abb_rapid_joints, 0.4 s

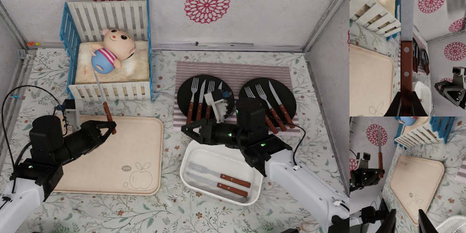R joints 21 83 47 0 -42 36, 313 -60 177, 32 85 -42, 33 -52 -79, 32. L joints -8 68 32 6 33 -51, 323 160 169, 64 -65 -41, -1 -54 84, 14. Camera 5 0 858, 45 -3 -89, -1 -100 3
T_ROB_R: MoveAbsJ [21.2,82.8,47.4,0.3,-42.3,36.1], vmax, fine, tool0;
T_ROB_R: g_MoveTo 32.1;
T_ROB_L: MoveAbsJ [-8.2,68.2,32.4,6.0,33.3,-51.0], vmax, fine, tool0;
T_ROB_L: g_MoveTo 14.3;

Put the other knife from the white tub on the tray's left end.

T_ROB_R: MoveAbsJ [22.5,81.2,48.2,-13.6,-34.6,18.1], vmax, fine, tool0;
T_ROB_R: g_MoveTo 33.1;
T_ROB_L: MoveAbsJ [-2.2,69.5,35.8,-7.9,26.5,-34.1], vmax, fine, tool0;
T_ROB_L: g_MoveTo 0.0;
